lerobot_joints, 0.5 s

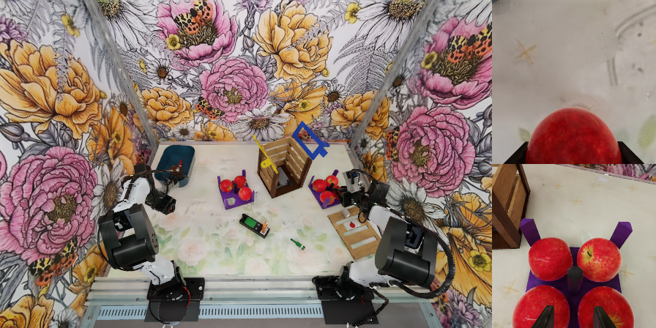R joints -24 83 37 4 -34 -26, 369 -364 100, 79 26 -55, 32 -95 1, 32. L joints 21 92 64 -55 9 48, 293 391 79, 18 -11 -98, -45 -89 2, 63. Camera -138 63 879, 64 -1 -77, 0 -100 1
{"right_j1.pos": -24.2, "right_j2.pos": 83.2, "right_j3.pos": 37.1, "right_j4.pos": 4.4, "right_j5.pos": -34.1, "right_j6.pos": -26.5, "right_grip.pos": 35, "left_j1.pos": 21.2, "left_j2.pos": 91.7, "left_j3.pos": 64.4, "left_j4.pos": -55.3, "left_j5.pos": 9.2, "left_j6.pos": 47.5, "left_grip.pos": 69}

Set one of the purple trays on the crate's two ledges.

{"right_j1.pos": -21.5, "right_j2.pos": 89.1, "right_j3.pos": 38.1, "right_j4.pos": 10.1, "right_j5.pos": -31.8, "right_j6.pos": -23.9, "right_grip.pos": 35, "left_j1.pos": 8.4, "left_j2.pos": 89.2, "left_j3.pos": 65.4, "left_j4.pos": -54.4, "left_j5.pos": 8.6, "left_j6.pos": 30.3, "left_grip.pos": 63}
